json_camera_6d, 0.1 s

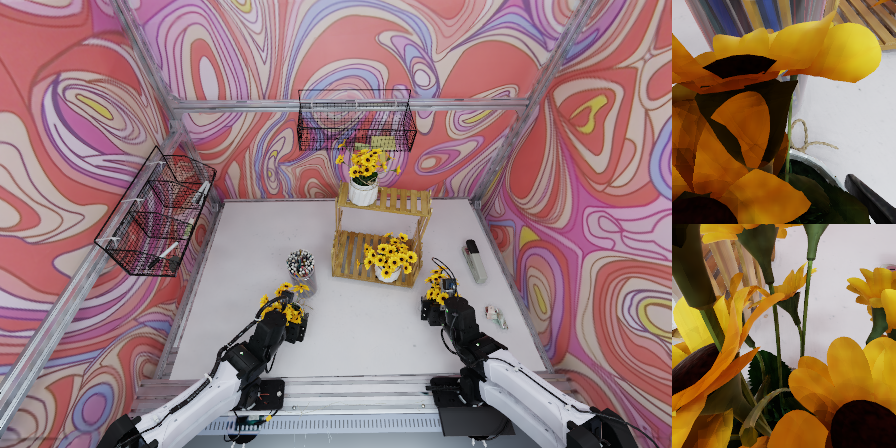R 324 244 875, 0 -27 96, 100 -2 -1, 87. L -134 276 853, 28 -24 93, 94 26 -21, 86. Camera 897, 0 -63 -77
{"right": {"position": [0.324, 0.244, 0.875], "rotation": [-0.020, -0.962, -0.273, 1.000, -0.019, -0.009], "gripper": 0.087}, "left": {"position": [-0.134, 0.276, 0.853], "rotation": [0.195, -0.935, -0.297, 0.941, 0.264, -0.211], "gripper": 0.086}}

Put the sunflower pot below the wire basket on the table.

{"right": {"position": [0.327, 0.242, 0.878], "rotation": [0.013, -0.943, -0.334, 1.000, 0.018, -0.014], "gripper": 0.079}, "left": {"position": [-0.132, 0.273, 0.853], "rotation": [0.187, -0.927, -0.324, 0.941, 0.264, -0.212], "gripper": 0.080}}
